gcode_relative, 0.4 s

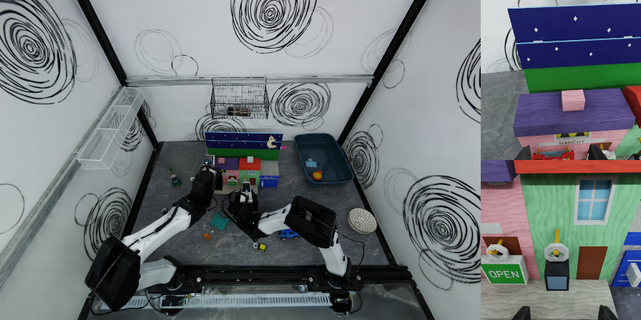R 345 26 87, 97 -4 -26, -4 -100 0, 49. L 368 164 229, 95 -9 -31, -10 -99 -1, 40. Camera -128 55 890, 64 0 -77, -1 -100 0

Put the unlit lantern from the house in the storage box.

T1 G91 G1 X0.2 Y0.3 Z0.0 A0.0 B0.0 C0.0 S49.3
T2 G91 G1 X0.0 Y0.1 Z0.0 A-0.1 B-0.2 C-0.1 S41.5
